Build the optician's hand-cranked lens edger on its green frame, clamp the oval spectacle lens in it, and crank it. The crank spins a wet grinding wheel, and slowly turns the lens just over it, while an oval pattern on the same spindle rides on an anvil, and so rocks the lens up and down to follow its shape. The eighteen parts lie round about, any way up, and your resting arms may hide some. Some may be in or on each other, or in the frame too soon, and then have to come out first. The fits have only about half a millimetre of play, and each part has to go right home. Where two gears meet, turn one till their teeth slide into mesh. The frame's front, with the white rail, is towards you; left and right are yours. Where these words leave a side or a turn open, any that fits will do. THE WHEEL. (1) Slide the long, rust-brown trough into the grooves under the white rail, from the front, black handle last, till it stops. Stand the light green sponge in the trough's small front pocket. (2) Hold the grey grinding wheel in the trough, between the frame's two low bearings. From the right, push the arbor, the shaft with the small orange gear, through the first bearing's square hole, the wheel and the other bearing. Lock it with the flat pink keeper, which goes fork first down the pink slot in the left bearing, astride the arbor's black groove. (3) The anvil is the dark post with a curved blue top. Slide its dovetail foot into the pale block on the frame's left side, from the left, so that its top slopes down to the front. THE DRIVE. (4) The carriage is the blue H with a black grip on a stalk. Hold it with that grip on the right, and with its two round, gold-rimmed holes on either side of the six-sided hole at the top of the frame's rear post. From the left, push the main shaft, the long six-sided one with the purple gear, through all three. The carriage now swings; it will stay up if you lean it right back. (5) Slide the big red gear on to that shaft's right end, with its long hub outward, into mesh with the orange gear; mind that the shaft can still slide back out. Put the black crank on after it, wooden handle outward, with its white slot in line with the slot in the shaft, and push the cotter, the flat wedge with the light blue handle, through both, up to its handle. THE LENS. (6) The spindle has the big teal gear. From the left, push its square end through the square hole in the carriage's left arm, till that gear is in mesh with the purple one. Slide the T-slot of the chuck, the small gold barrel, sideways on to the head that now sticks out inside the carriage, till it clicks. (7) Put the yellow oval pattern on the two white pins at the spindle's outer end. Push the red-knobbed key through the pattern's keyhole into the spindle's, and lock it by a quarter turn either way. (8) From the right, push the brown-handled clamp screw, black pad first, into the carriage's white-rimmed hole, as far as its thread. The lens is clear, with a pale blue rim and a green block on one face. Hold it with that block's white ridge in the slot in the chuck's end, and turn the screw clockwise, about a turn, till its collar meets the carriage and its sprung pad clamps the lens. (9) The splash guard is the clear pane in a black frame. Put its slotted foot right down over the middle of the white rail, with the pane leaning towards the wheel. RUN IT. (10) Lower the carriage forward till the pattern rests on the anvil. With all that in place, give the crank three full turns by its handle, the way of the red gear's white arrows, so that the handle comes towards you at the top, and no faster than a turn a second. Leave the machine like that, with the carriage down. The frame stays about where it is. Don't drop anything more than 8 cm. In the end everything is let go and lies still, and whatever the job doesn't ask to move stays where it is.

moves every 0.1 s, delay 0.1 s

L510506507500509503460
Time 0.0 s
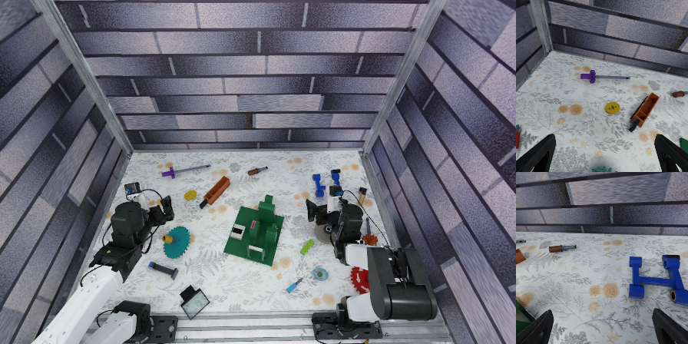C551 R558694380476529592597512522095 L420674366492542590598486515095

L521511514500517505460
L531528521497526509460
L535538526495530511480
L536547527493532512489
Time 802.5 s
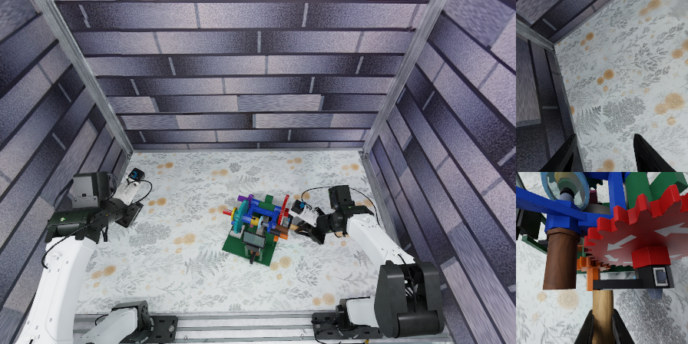C551 R535697349435573523539506592018 L409662356489575565585541468056

R500509502501500499490
R501510503501500498490
R502509504502500497490
R503509504503499497490
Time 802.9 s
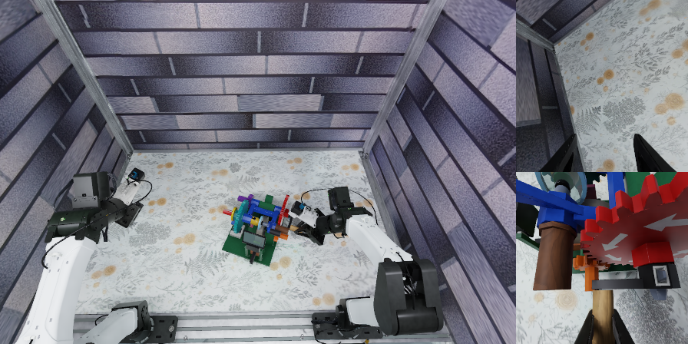C551 R535700350435573523539506592018 L409662356489575565585541468056

R503509505504499496490
R504511506504499495490
R504509506504499495490
R504510506504499495490
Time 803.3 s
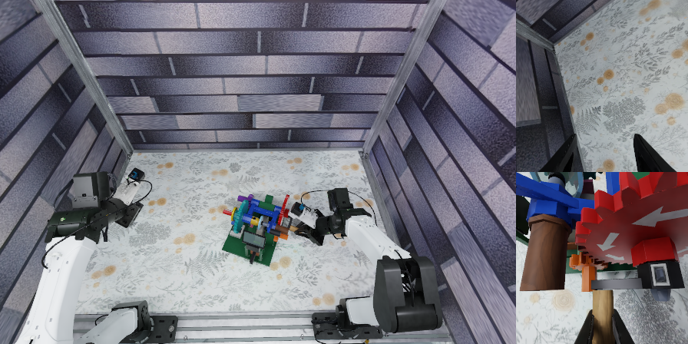C551 R535701350436573524540505592018 L409662356489575565585541468056

R505511507503499495490
R505512508503499495490
R505513508503499495490
R505511507503498496490
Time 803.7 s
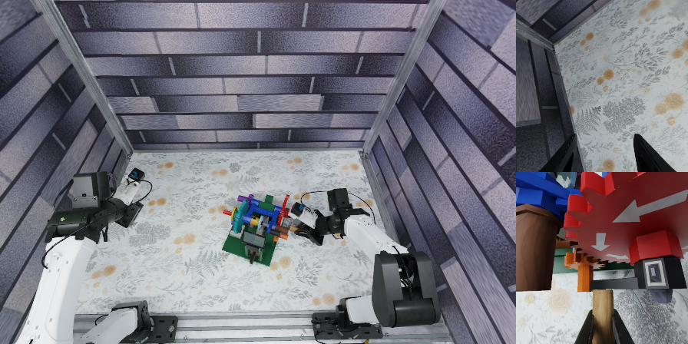C551 R536704351436573524540505592018 L409662356489575565585541468056

R505511508503498496490
R505511508503498496490
R506511508502498495490
R506510508502499495490
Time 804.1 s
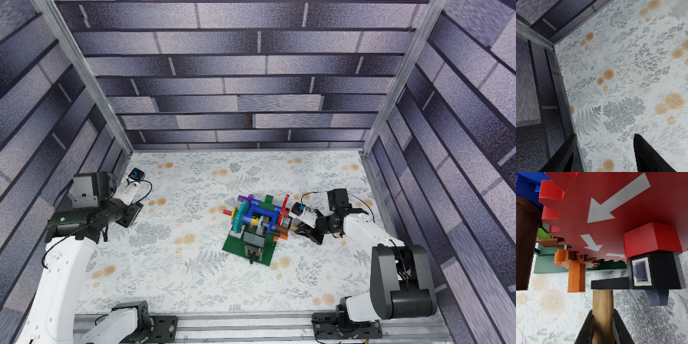C551 R536706353435572524539505592018 L409662356489575565585541468056

R505509507501499495490
R506509507501499495490
R506509509500499495490
R507510510500499495490
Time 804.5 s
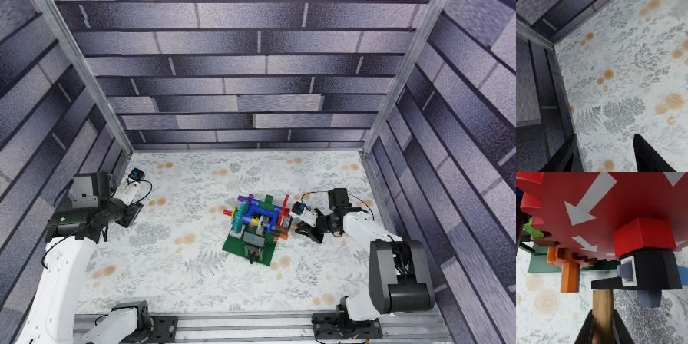C551 R537707355435572524539505592018 L409662356489575565585541468056

R508510511501499495490
R507509509501499494490
R507508509501499494490
R508508511500499494490
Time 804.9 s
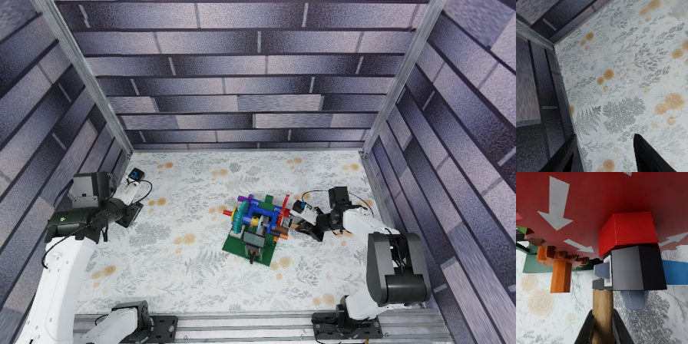C551 R538708356434572523538506592018 L409662356489575565585541468056

R509508512500499494490
R510507513501500494490
R509507510501500493490
R509506511501500493490
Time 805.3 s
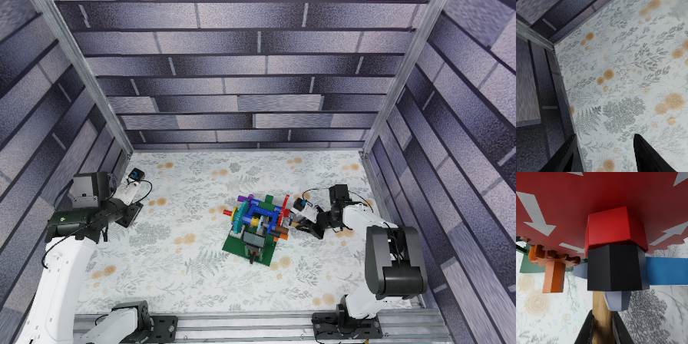C551 R538708358433571521538508592018 L409662356489575565585541468056

R510505514502500493490
R511504517502500492490
R512503519504500492490
R513503520505500491490
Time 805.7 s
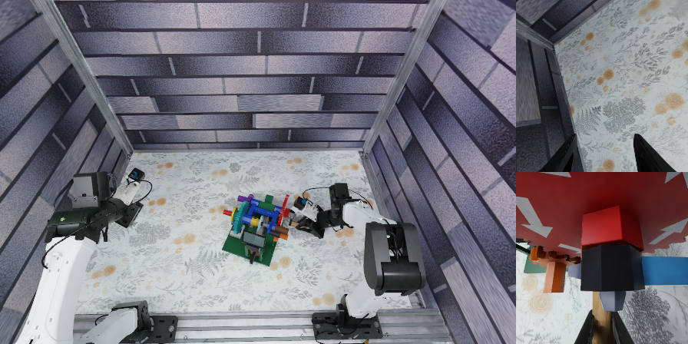C551 R538708359432571518537512592018 L409662356489575565585541468056

R513501520506500491490
R513499521506500491490
R514498523506501491490
R515496525507501491490
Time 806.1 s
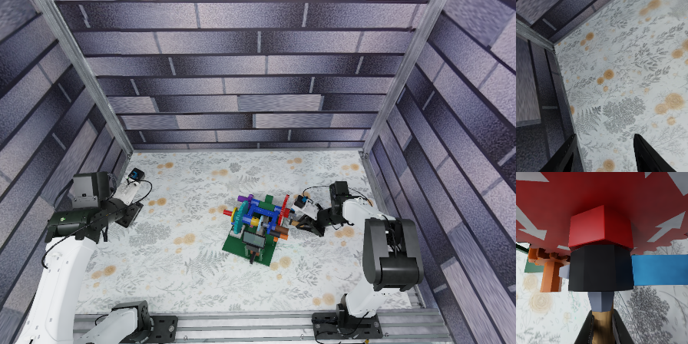C551 R539708359432572516537515592018 L409662356489575565585541468056

R515496525508501491490
R515493526509501491490
R514491527510501491490
R514489529510501491490
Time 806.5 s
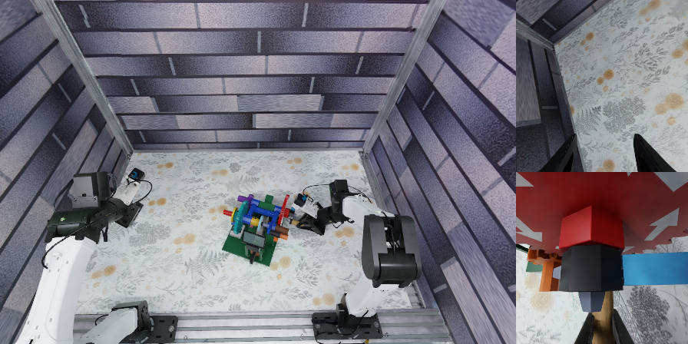C551 R539708360432572513536517591018 L409662356489575565585541468056

R515487530511501492490
R515486530511501492490
R514484530512501493490
R513482528511501493490
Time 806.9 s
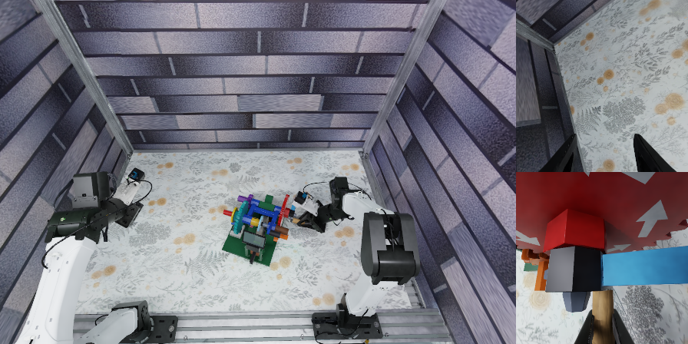C551 R540708362434574514537517591018 L409662356489575565585541468056

R512480525511500494490
R511478523510500495490
R510478521509500496490
R508477517508500496490
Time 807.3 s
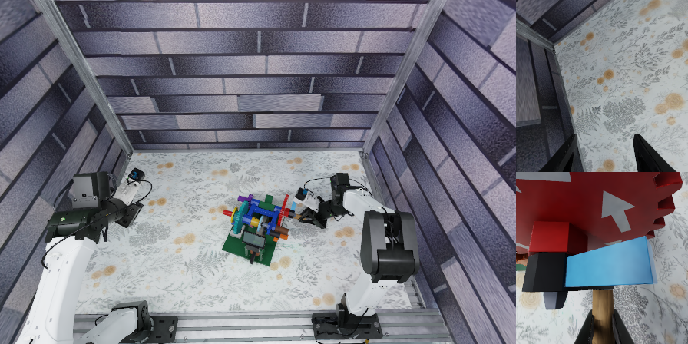C551 R542706366436575517538512592018 L409662356489575565585541468056

R507476514507500497490
R506477510505500497490
R506477508504500497490
R506477507504500497490
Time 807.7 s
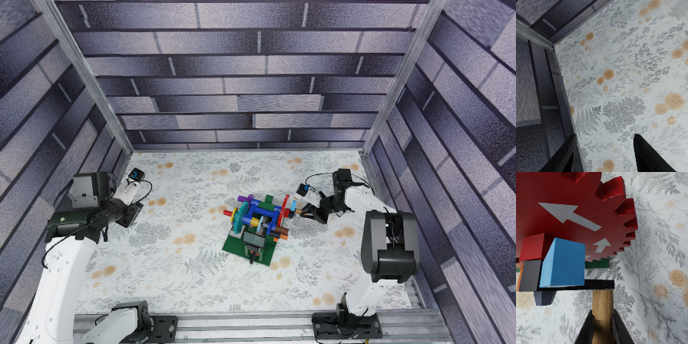C551 R543703369436574520538509592018 L409662356489575565585541468056

R505477504503500497490
R504477502503500497490
R503477501503500497490
R503476500503500497490
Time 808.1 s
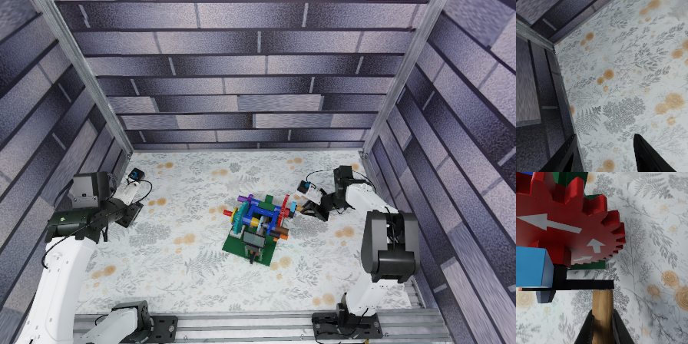C551 R543701370436575520539508592018 L409662356489575565585541468056

R502474499503500498490
R501473497503500498490
R501472496503500498490
R500471494503500498490
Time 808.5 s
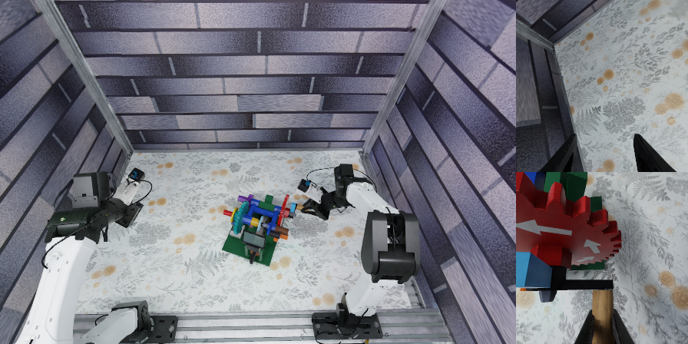C551 R543699371437575521539507592018 L409662356489575565585541468056

R499472492
R498474491
R497475489
R497477487
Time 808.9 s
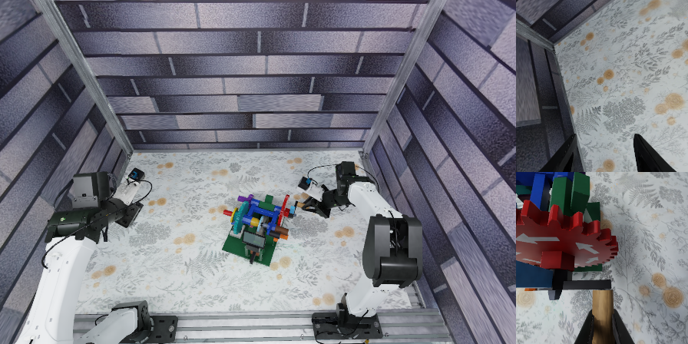C551 R543695371437574523539504592018 L409662356489575565585541468056

R496478485
R496478484
R496480484498500498490
R495482483497500498490
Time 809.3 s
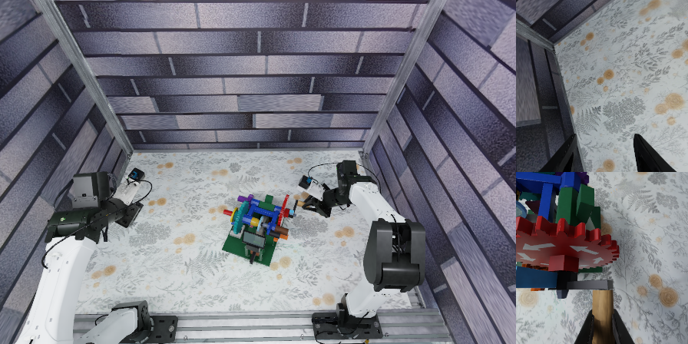C551 R543692370437574525539502592018 L409662356489575565585541468056

R495484482497501498490
R494485481497500498490
R494486480497500498490
R494488481497500499490
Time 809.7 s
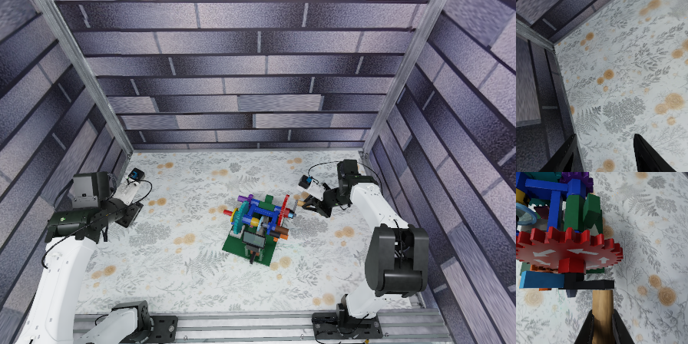C551 R542689368437574525539501592018 L409662356489575565585541468056

R494491481497500498490
R494493481497500498490
R494494481497500498490
R494495482497500498490
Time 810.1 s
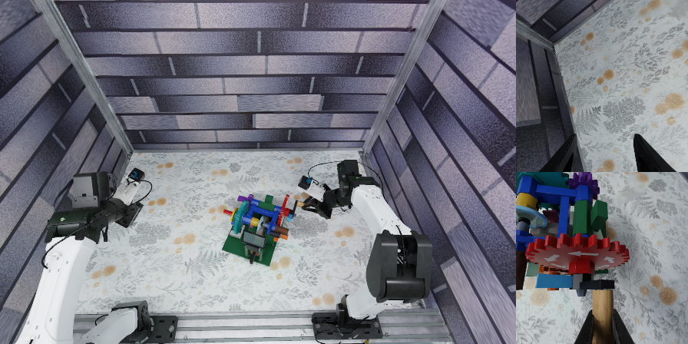C551 R542687366437573526539500592018 L409662356489575565585541468056

R495496484496500498490
R496498487496500499490
R496498488496499499490
R496498488496499499490
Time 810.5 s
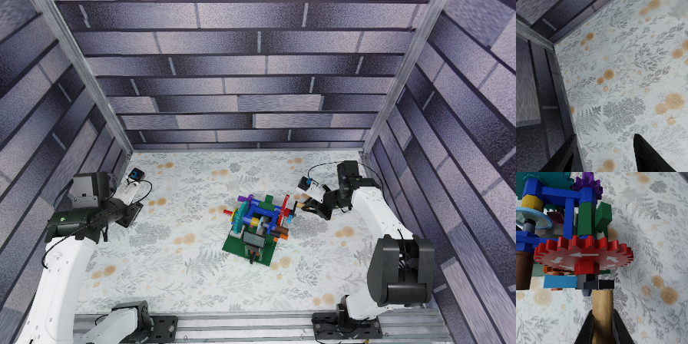C551 R541687365437573526539500592018 L409662356489575565585541468056

R496498488496499499490
R497499488496499499490
R497499489497499499490
R497499489497499499490
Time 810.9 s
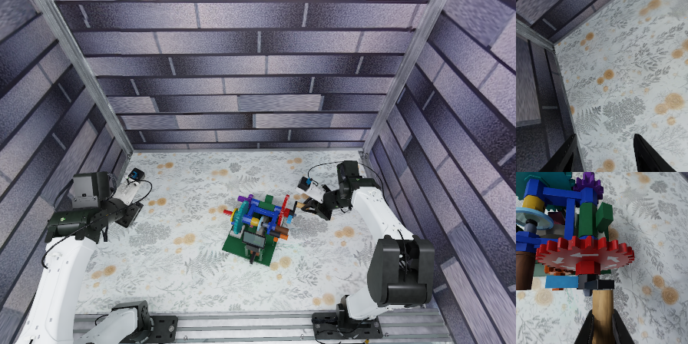C551 R541686365437574526539501592018 L409662356489575565585541468056

R497499489497499499490
R499501495497500500490
R500503500498501501490
R501504502498501501522
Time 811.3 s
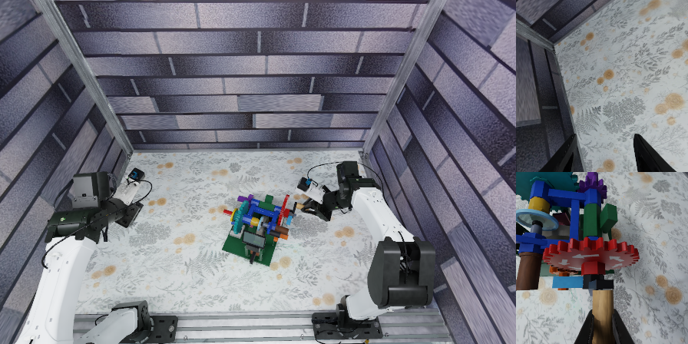C551 R541686363437574525539502592018 L409662356489575565585541468056

R501504502499501501522
R501504502499501501519
R505504506
R506504507
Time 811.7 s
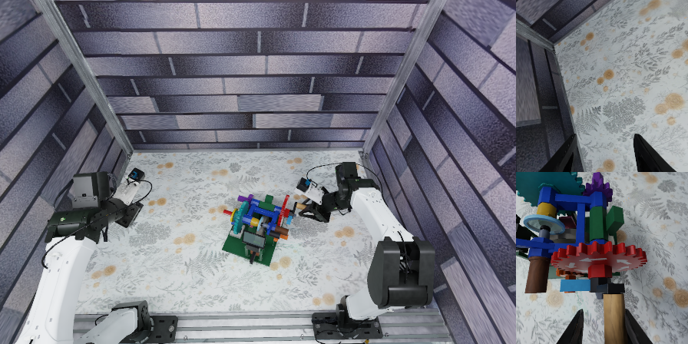C551 R539686362435573522539507592039 L409662356489575565585541468056

R507504507502501498500
R506504507
R506503506502501498500
R505501505502500498500
